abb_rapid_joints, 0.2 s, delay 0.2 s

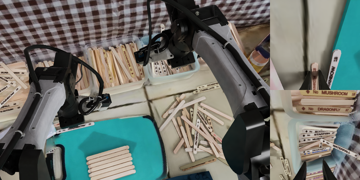R joints 4 134 126 -64 0 -90, 529 -191 121, 32 3 -95, 94 7 32, 26. L joints -14 137 109 -63 1 72, 442 117 13, -1 0 -100, -100 -7 1, 12. Camera 147 6 758, 42 -10 -90, -22 -97 1
T_ROB_R: MoveAbsJ [4.1,133.8,125.7,-63.7,0.0,-89.6], vmax, fine, tool0;
T_ROB_R: g_MoveTo 25.9;
T_ROB_L: MoveAbsJ [-14.3,136.6,109.2,-63.3,0.9,71.6], vmax, fine, tool0;
T_ROB_L: g_MoveTo 11.6;

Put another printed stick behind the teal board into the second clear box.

T_ROB_R: MoveAbsJ [-2.3,127.4,114.9,-64.5,-0.5,-95.4], vmax, fine, tool0;
T_ROB_R: g_MoveTo 26.5;
T_ROB_L: MoveAbsJ [-15.9,137.1,109.9,-63.4,-0.1,69.8], vmax, fine, tool0;
T_ROB_L: g_MoveTo 0.0;
